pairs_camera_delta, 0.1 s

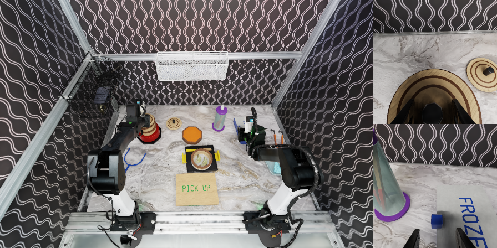R 328 23 976, -9 -48 87, 99 -8 6, 39. L -240 -32 947, 1 -22 98, 100 0 -1, 42. Camera 879, -1 -62 -78

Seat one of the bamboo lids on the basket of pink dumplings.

R: position x=+0 y=+0 z=+0 grip=+1 | L: position x=-1 y=-4 z=-13 rotation rx=-0.2 ry=+0.3 rz=-0.4 grip=+1
